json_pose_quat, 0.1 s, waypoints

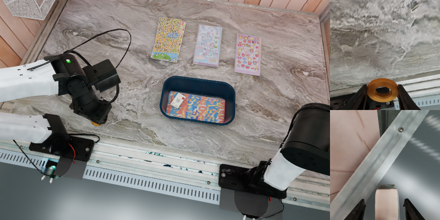R -154 -544 17, -45 -30 -84, -57 82 1, 57. L 97 199 60, 0 0 -100, -26 -96 0, 45. Camera -145 -60 725, 42 8 -91, 18 -98 0
{"right": {"position": [-0.154, -0.544, 0.017], "rotation": [0.269, 0.291, -0.915, 0.078], "gripper": 0.057}, "left": {"position": [0.097, 0.199, 0.060], "rotation": [0.000, -0.991, 0.133, 0.002], "gripper": 0.045}}

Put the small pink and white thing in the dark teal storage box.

{"right": {"position": [-0.154, -0.543, 0.017], "rotation": [0.269, 0.293, -0.914, 0.078], "gripper": 0.053}, "left": {"position": [0.101, 0.189, 0.067], "rotation": [0.001, -0.991, 0.136, 0.001], "gripper": 0.039}}
